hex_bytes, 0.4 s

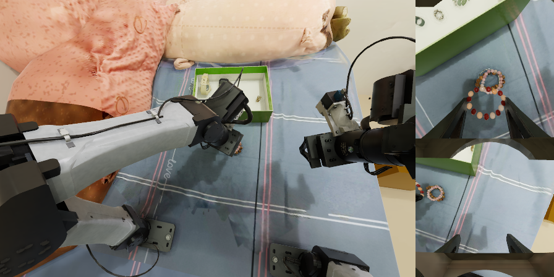R 239 415 165, -8 92 38, 98 2 17, 82. L 12 493 227, 22 94 25, 83 -5 -55, 62. Camera 565, -8 90 43, 100 8 0

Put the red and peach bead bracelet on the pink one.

8008008008008008001C58047FD7FD80080080061C
